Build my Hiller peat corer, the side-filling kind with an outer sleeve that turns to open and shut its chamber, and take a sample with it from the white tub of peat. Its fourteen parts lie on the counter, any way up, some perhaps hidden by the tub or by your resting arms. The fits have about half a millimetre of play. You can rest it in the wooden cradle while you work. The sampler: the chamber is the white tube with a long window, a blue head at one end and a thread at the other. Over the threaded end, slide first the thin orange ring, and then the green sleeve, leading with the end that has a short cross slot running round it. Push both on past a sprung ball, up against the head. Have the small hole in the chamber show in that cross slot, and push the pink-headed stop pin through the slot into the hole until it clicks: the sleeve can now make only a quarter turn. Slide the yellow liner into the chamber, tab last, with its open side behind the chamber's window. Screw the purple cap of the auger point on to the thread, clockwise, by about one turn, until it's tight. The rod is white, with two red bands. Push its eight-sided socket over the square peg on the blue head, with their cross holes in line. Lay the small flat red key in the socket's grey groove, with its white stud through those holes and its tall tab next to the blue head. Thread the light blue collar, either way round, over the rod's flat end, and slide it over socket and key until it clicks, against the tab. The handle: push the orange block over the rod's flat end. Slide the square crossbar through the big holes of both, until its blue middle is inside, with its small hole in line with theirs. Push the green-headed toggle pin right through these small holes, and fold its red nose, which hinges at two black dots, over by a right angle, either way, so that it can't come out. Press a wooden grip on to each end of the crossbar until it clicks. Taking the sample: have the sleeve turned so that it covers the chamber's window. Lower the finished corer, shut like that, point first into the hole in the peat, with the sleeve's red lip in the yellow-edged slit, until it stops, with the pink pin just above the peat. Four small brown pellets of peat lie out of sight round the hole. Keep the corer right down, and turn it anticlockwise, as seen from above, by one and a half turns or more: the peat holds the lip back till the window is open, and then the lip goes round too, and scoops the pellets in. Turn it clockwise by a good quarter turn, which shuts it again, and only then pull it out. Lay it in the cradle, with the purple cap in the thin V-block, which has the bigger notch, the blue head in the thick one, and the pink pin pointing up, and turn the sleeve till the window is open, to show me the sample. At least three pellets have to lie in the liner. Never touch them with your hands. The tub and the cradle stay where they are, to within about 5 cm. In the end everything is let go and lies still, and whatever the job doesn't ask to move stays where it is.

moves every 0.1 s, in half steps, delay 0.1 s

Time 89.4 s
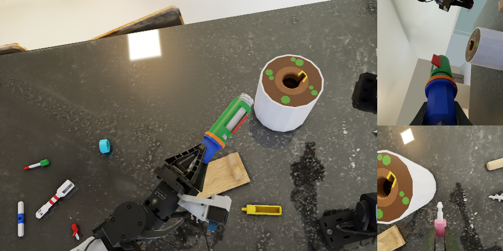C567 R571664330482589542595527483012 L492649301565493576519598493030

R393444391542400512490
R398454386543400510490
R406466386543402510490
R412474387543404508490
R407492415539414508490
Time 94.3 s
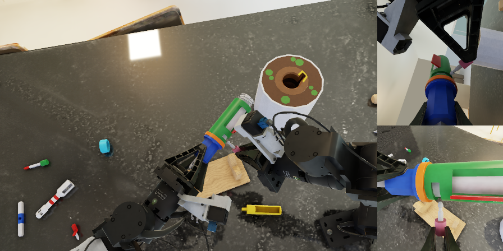C567 R507657299427560533552517584011 L492649301565493576519598493030

R495502503
R495502503
R495502505
R495500505
R495500503
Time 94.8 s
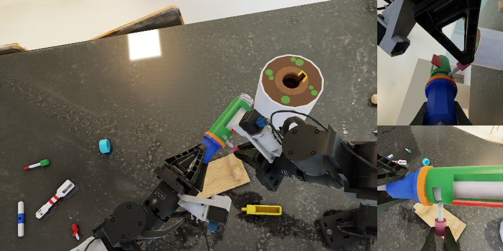C567 R507657300428560533552517584012 L492649301565493576519598493030

R495502503
R498502502
hold
hold
hold
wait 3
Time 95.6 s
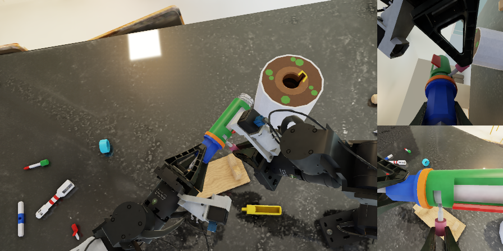C567 R506657300428561533552516584012 L492649301565493576519598493030

hold
R505504497
R507508493
R507508493
R512512490
R515516487
R517516487
R514518491
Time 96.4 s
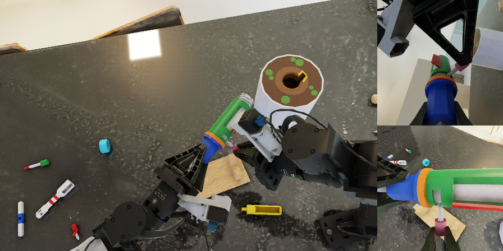C567 R507656300427560533552517584012 L492649301565493576519598493030

R511522494498502498490
R511526494
R511526494
R509526494
R509526494
R509526494
R507518495
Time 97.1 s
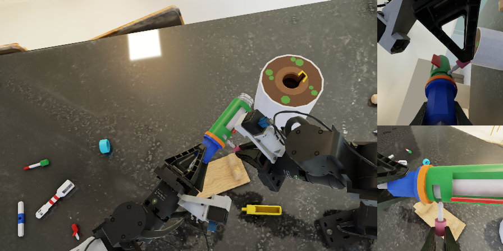C567 R508658299427560533552517584012 L492649301565493576519598493030

R504508499
R502504500
hold
hold
hold
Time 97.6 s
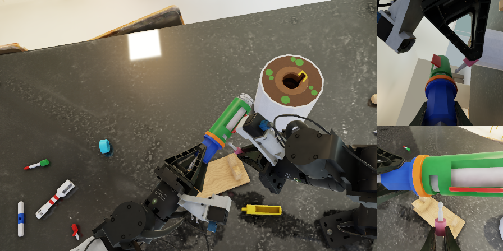C567 R508659299428561534553517583012 L492649301565493576519598493030

hold
R498498500
R498496500498500498490
R496494501
R496492501
R493490503
R493488503
R493486503
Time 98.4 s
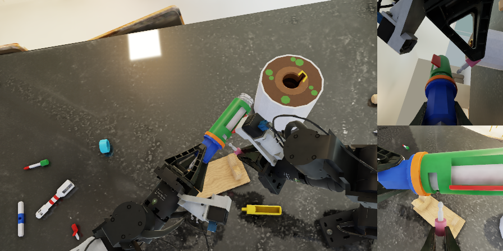C567 R508660299429562533553517583012 L492649301565493576519598493030

R496486501
R496486501
R496486501
R496488501
R498494502
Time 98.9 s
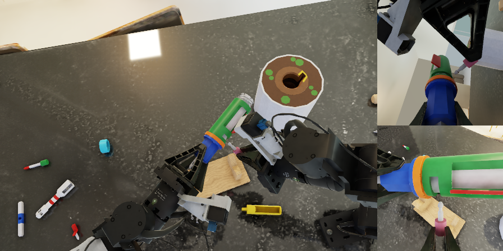C567 R508659299429562533553517583012 L492649301565493576519598493030

hold
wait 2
R498498500
R498498502
R497498504
R495498503
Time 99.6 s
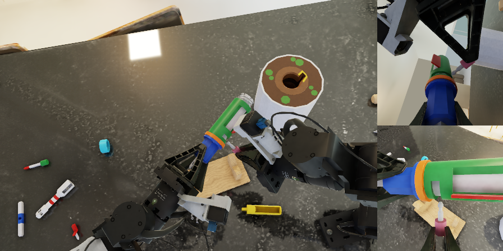C567 R508658299429562533553517583012 L492649301565493576519598493030

R495496503
R495496503
R495496503
R497496506
R497496506
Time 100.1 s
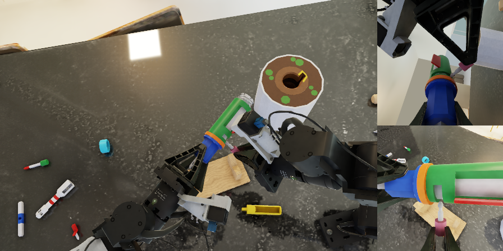C567 R507658299429562533553517583012 L492649301565493576519598493030

R497494507
R497496506
R497496506
R499498504
R499498504
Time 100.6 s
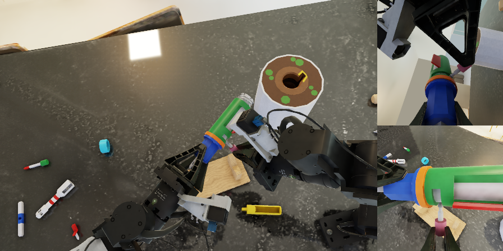C567 R506657300429562533553517583012 L492649301565493576519598493030

hold
hold
hold
hold
hold
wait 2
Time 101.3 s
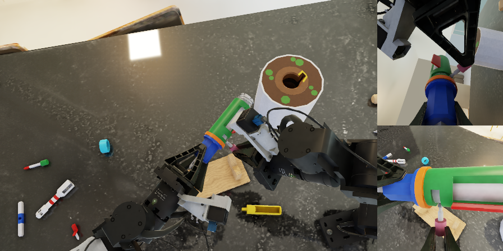C567 R506657300429562533553517583012 L492649301565493576519598493030

R500498502
R498498502
R497496504
R495496503
R495496503
R493496505
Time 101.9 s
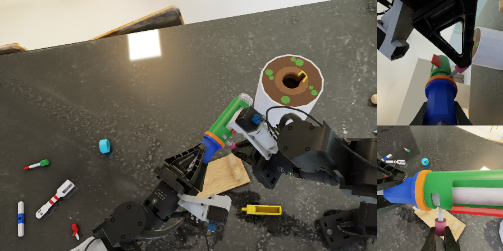C567 R506656301429562533553517583012 L492649301565493576519598493030

R491494506
R491494506
R493492507502500502490 L505502497500504502490
R493488507 L507506493
R491484506503500505490 L510510490499508504490
